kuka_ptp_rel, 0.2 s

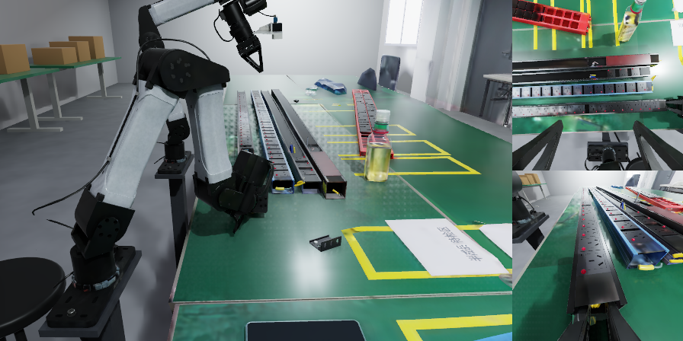R joints 39 121 36 55 -44 -21, 245 38 20, 6 93 -36, 100 -7 -1, 20. L joints 13 77 98 -85 6 12, 271 356 314, 46 1 -89, 0 -100 -1, 95. Camera 269 -826 407, -1 94 -34, 100 1 0

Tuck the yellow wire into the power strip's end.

R: PTP_REL {A1 -0.28, A2 -0.35, A3 -0.68, A4 0.13, A5 -0.25, A6 -0.17}
R: GRIP(19.9)
